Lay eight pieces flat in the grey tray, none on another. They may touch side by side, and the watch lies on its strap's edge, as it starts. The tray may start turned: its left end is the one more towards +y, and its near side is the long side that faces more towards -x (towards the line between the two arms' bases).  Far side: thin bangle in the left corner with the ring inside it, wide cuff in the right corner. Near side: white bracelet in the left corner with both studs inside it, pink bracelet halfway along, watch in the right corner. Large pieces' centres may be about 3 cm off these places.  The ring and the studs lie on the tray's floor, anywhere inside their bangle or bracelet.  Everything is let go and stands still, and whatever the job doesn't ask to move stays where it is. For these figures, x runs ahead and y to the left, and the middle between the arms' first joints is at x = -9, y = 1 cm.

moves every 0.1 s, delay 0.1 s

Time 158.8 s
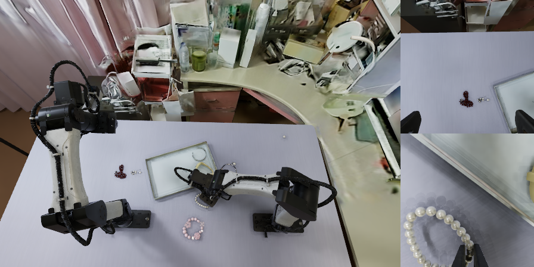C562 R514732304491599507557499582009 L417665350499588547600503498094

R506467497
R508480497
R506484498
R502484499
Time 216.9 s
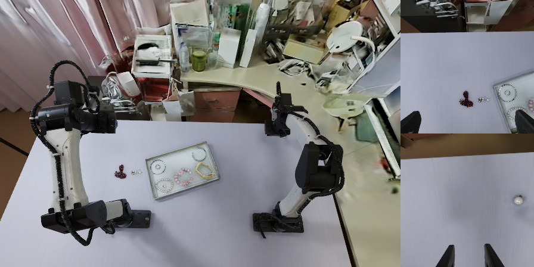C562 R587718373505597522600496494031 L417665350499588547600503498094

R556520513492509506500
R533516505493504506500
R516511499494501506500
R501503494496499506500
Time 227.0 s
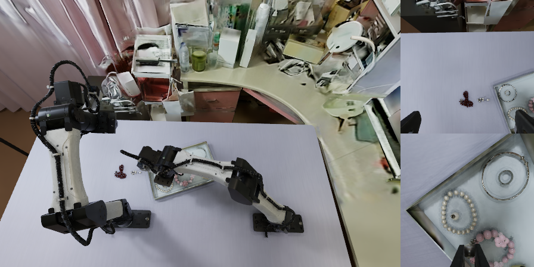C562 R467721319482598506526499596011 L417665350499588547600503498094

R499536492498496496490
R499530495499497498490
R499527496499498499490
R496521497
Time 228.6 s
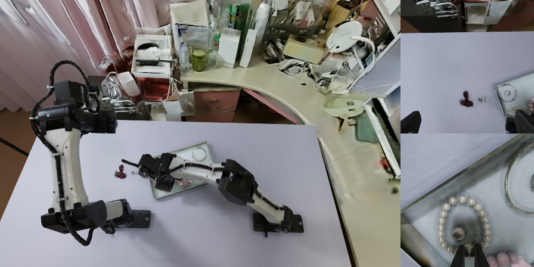C562 R467734316488599503521499598011 L417665350499588547600503498094

hold
hold
hold
R504501499
R507505497
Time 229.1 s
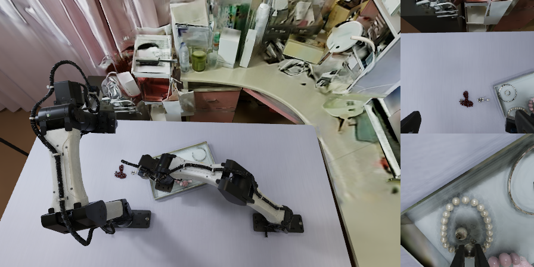C562 R467734316487599503520500598011 L417665350499588547600503498094

R507506497
R502500498
R499496499
R499496499
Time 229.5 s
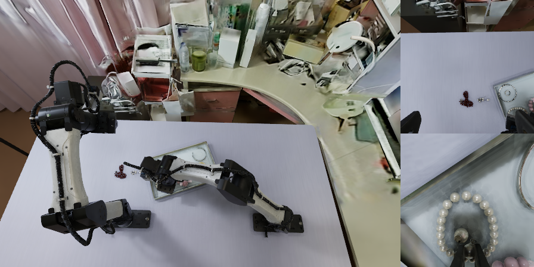C562 R469737315489599502520500598011 L417665350499588547600503498094

R499496499
R500496499
R499495499500500501514
R499495499500500501507
R499495499500500501505
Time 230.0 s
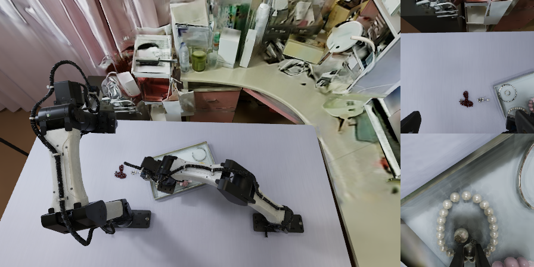C562 R469737315489599503520500598017 L417665350499588547600503498094

R500496500
R500495502
R500494502
R499494502
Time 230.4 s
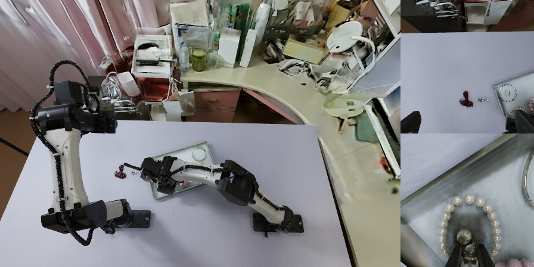C562 R469738315489599502520500598018 L417665350499588547600503498094

R499493502
R499492502
R499486502
R499479502
R498467502
R498456502
R504447502501500501504
R511443502500500501500
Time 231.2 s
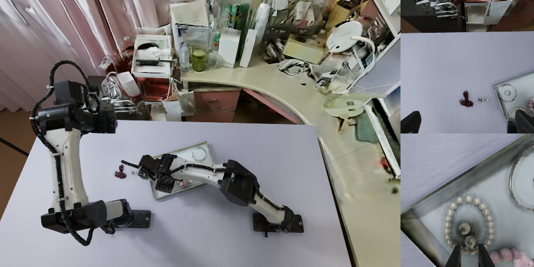C562 R467730315486599503520500598019 L417665350499588547600503498094

R525442504500500502527
R534442507501500505525
R544448512501500507537
R549457514501500508525
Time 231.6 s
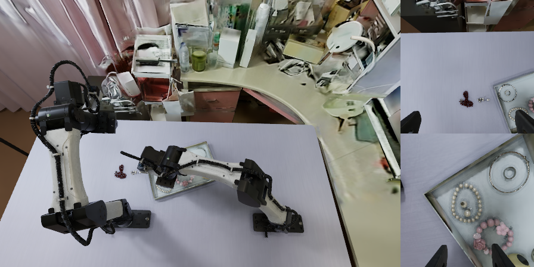C562 R472712316479598505520500598052 L417665350499588547600503498094

R542470513502499508536
R532480511502498508524
R515489509502497507512
R505495507501497506500
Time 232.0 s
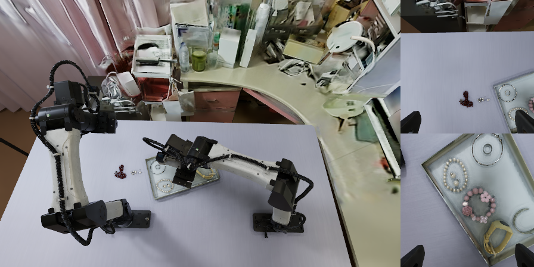C562 R487701319473596506522500598093 L417665350499588547600503498094

R498499506501498504500
R497502505501498503500
R496500505
R497500505
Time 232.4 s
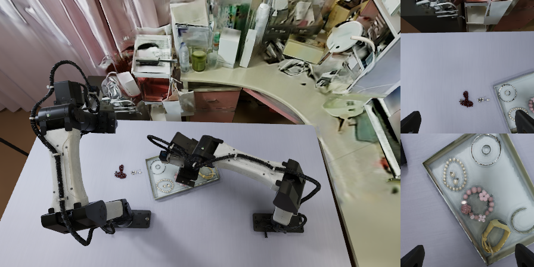C562 R489699319470595506520501598093 L417665350499588547600503498094

R497499505
R498500505
R498500504
R499500502
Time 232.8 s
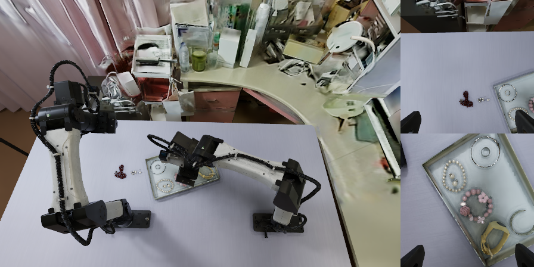C562 R488699320468595506520500598093 L417665350499588547600503498094

hold
hold
hold
hold
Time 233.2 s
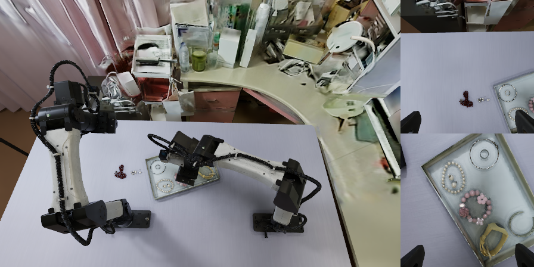C562 R488699321467594506519500598093 L417665350499588547600503498094

hold
hold
hold
hold
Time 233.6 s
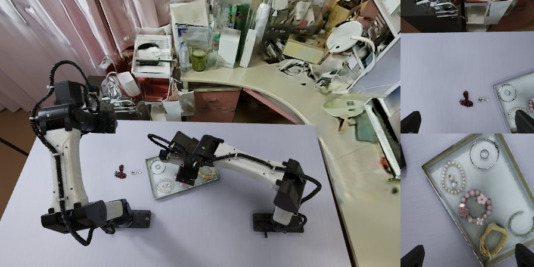C562 R488699321467594506519500598093 L417665350499588547600503498094

hold
hold
hold
hold
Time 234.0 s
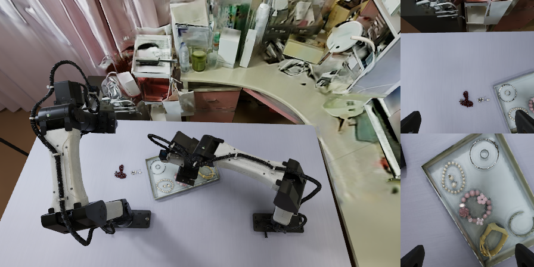C562 R488699321467594506519500598093 L417665350499588547600503498094

hold
hold
hold
hold
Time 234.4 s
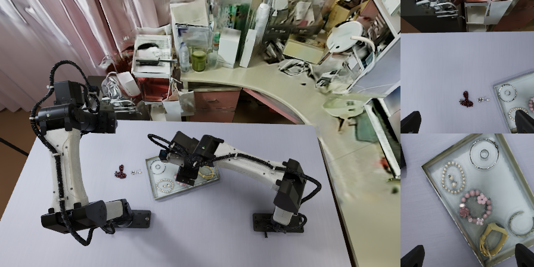C562 R488699321467594506519500598093 L417665350499588547600503498094

done
